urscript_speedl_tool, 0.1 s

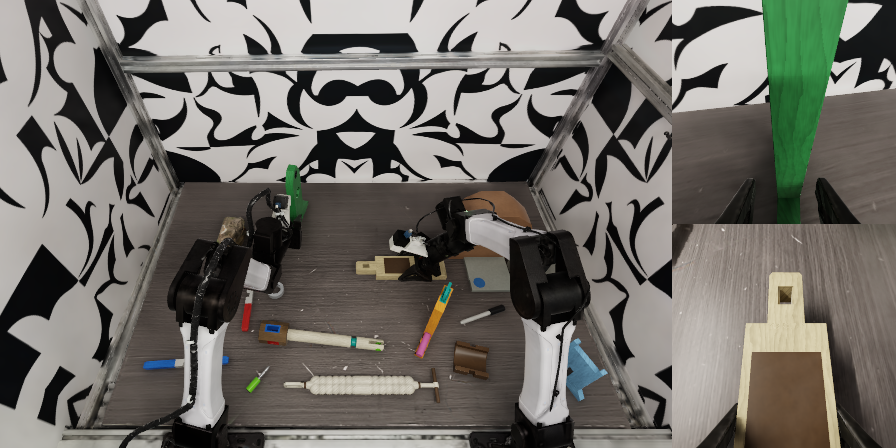R 167 833 535, -70 71 0, 1 0 100, 60. L -127 802 674, 19 26 95, 98 0 -19, 42. Camera 882, 0 78 63, 100 0 0

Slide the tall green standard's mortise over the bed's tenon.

speedl(in_tool([0.000, 0.000, 0.000, 0.00, 0.00, 0.00]), a=5) # right
rq_move(124) # right
speedl(in_tool([0.001, 0.002, 0.032, 0.00, 0.00, 0.00]), a=5) # left
rq_move(135) # left
